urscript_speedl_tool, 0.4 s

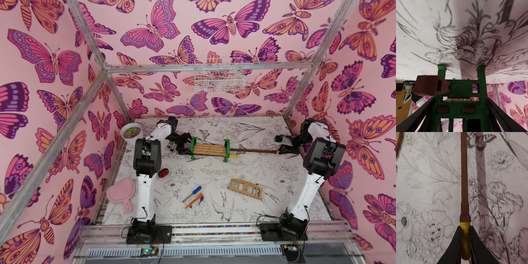R 468 823 527, -48 88 2, 10 3 99, 14. L -49 822 556, 71 70 -7, 10 0 100, 80. Camera 887, -1 77 64, 100 2 0

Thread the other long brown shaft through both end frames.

speedl(in_tool([0.000, 0.001, 0.001, 0.00, 0.00, 0.00]), a=5) # right
rq_move(255) # right
speedl(in_tool([0.000, 0.000, 0.000, 0.00, 0.00, 0.00]), a=5) # left
rq_move(147) # left
